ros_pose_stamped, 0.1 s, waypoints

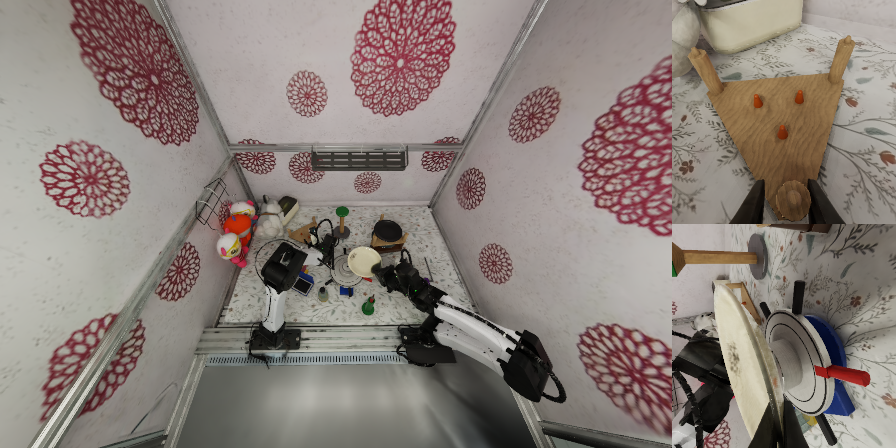R 229 -114 141, 65 55 -53, -40 -35 -85, 4. L 454 176 44, 76 41 -50, 47 -88 -1, 30. Camera -129 58 897, 64 0 -77, -1 -100 -1
right_pose: {position: {x: 0.2289, y: -0.1138, z: 0.1410}, orientation: {x: -0.794, y: 0.368, z: -0.205, w: 0.438}}
right_gripper: {position: 0.0041}
left_pose: {position: {x: 0.4536, y: 0.1765, z: 0.0445}, orientation: {x: -0.841, y: -0.204, z: -0.486, w: 0.126}}
left_gripper: {position: 0.0297}

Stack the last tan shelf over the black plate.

right_pose: {position: {x: 0.2288, y: -0.1136, z: 0.1411}, orientation: {x: -0.791, y: 0.373, z: -0.207, w: 0.438}}
right_gripper: {position: 0.0000}
left_pose: {position: {x: 0.4563, y: 0.1737, z: 0.0438}, orientation: {x: -0.843, y: -0.202, z: -0.485, w: 0.118}}
left_gripper: {position: 0.0291}
